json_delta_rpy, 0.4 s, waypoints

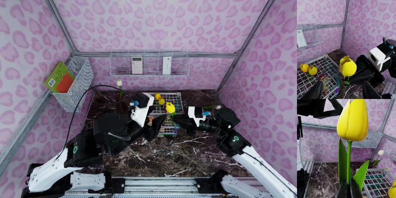R 198 -41 417, 23 97 2, 96 -24 14, 4. L 164 31 513, 68 -72 -16, -71 -69 12, 55. Camera -81 59 886, 63 1 -77, 0 -100 -1

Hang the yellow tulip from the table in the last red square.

{"right": {"position": {"x": 3.7, "y": 9.6, "z": 12.4}, "rotation": {"roll": 2.6, "pitch": -0.4, "yaw": 0.2}, "grip": 0.00}, "left": {"position": {"x": 4.9, "y": -6.6, "z": 1.2}, "rotation": {"roll": -0.5, "pitch": 0.0, "yaw": -0.6}, "grip": 0.60}}
